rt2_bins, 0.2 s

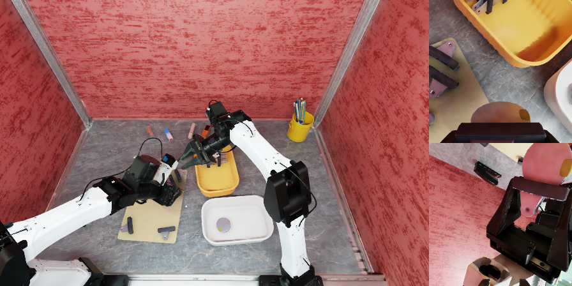R 317 33 245, -28 82 -50, -84 -47 -29, 19. L 275 80 150, 46 -44 -77, -55 -82 15, 58. Camera -128 -62 888, 63 0 -77, 0 -100 0

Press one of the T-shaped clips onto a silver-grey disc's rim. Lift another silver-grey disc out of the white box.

0 134 127 131 119 123 131 206 129 126 125 89 159 183 207
